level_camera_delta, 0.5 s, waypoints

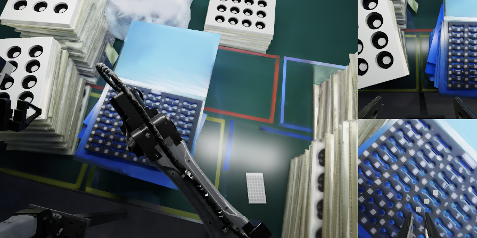R -109 607 214, -26 88 41, 84 0 54, 18. L -380 488 213, 12 88 45, 97 -2 -23, 93. Camera 943, 0 93 35, 100 0 0

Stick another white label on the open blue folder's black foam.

R500524499494500496501 L500500500
